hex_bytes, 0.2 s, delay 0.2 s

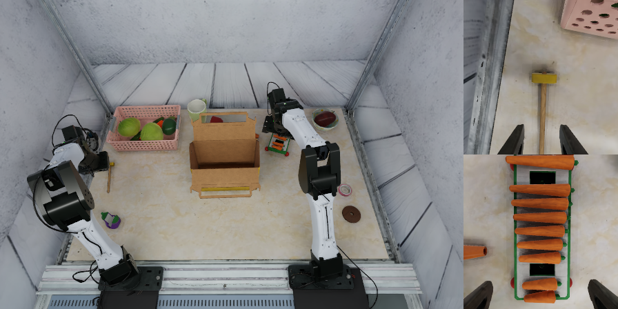R 186 852 672, 14 91 38, 95 -1 -33, 91. L -521 882 533, -7 94 32, 98 0 20, 35. Camera 950, -1 83 55, 100 2 0

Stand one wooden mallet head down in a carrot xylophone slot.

8087F98E27FE80D7F70017ED7FD8D87F18198119D6
